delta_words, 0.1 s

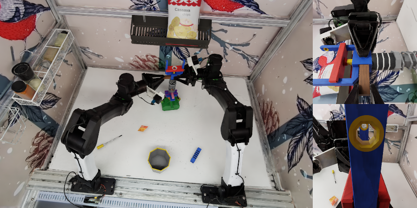R 104 656 573, -100 1 -6, -6 -1 100, 32. L 33 657 554, 88 0 48, 0 100 1, 14. Camera 935, 1 85 53, 100 -1 0

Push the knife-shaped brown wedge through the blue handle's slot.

R left 11 down 3 near 2 ccw 1 close 32 L right 6 up 2 near 2 cw 1 close 14
